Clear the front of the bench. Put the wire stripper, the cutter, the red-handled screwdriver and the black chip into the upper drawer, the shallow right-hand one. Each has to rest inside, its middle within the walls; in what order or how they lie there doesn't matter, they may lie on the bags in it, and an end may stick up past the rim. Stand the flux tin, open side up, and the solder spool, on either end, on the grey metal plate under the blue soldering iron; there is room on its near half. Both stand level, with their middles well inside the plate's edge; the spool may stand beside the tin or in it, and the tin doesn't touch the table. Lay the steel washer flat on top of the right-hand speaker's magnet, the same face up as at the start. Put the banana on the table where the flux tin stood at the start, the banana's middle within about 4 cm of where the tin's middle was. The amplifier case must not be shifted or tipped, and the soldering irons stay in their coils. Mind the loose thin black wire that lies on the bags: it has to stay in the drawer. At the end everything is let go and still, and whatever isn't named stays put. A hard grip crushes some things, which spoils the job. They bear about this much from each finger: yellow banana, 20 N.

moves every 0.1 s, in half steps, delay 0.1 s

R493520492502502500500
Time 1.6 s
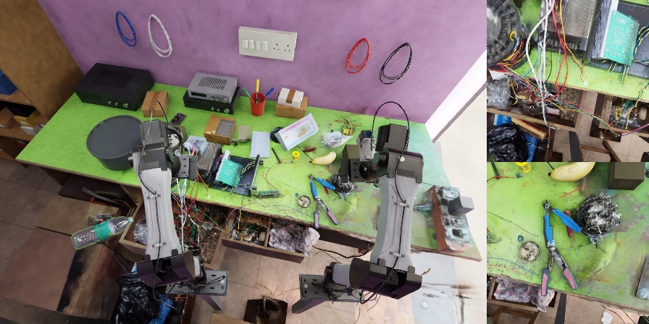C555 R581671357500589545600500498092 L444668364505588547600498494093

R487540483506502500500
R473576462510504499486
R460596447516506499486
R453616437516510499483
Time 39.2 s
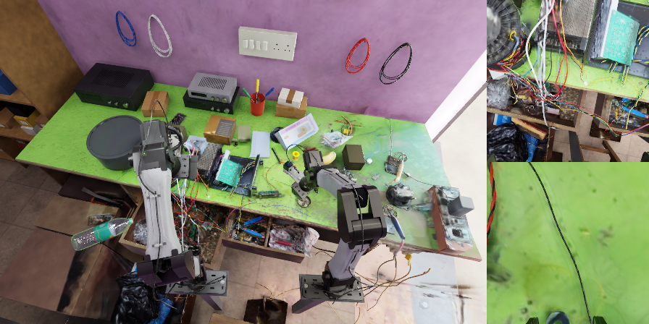C555 R549739380480594526574497567036 L444668364505588547600498494093

R505534480490500499500
R503518490
R502508496
R502508496
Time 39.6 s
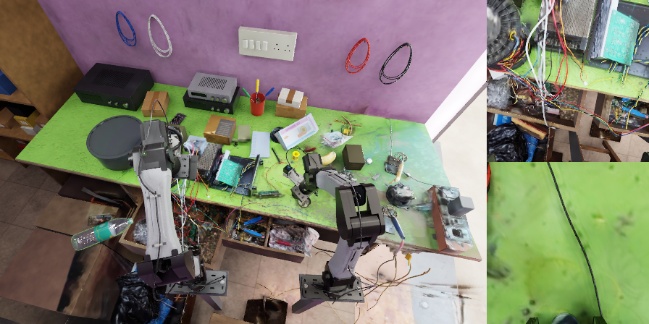C555 R550743378480595523574500567036 L444668364505588547600498494093

R502508496
R502508496
R502508496
R502508494
R502508496
R502508494
R502508494
R502508494
R502508494498502498476
R502508494498502498476
R504508494496502496488
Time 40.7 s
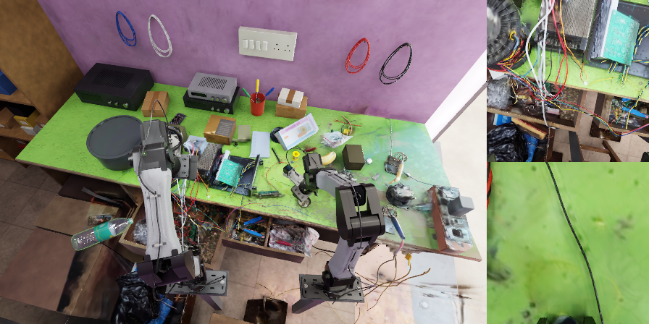C555 R549743379479595523574500567016 L444668364505588547600498494093

R504508494
R504508494
R504506494
R506506496496502496506
R506506498
R506506498
R506506498
R506506498
R504506498
R504506498
R506506498
R506506498
R506506498
R506506498
R506506498
R504506498
R505486508
R503468520
R513422515
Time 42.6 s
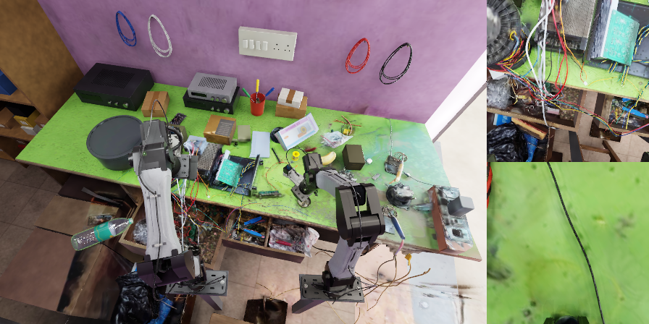C555 R550742377481596519574501567016 L444668364505588547600498494093

R519376515508502501500
R549348517521510507500
R580330522535516510500
R609348516539522511500
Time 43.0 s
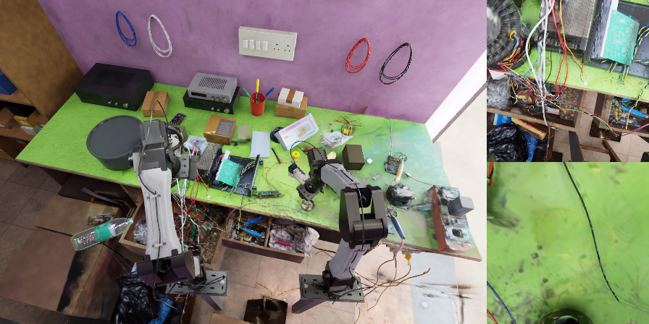C555 R559731372484598513579504561016 L444668364505588547600498494093

R621376509537524511500
R625394503533524512500
R624400497531524510500
R624396499535522508500
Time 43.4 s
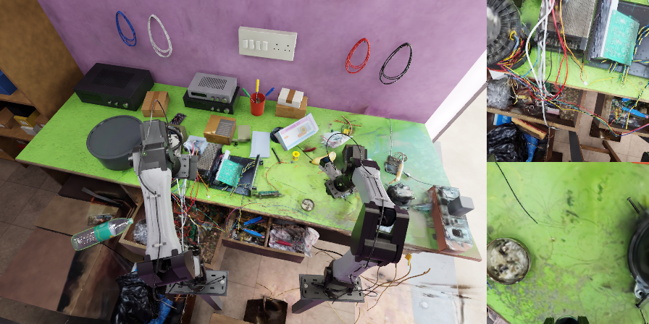C555 R583721368485596522590504543016 L444668364505588547600498494093

R629390503538522505500
R631390503538520503500
R635394504536520501500
R637412508534518502500
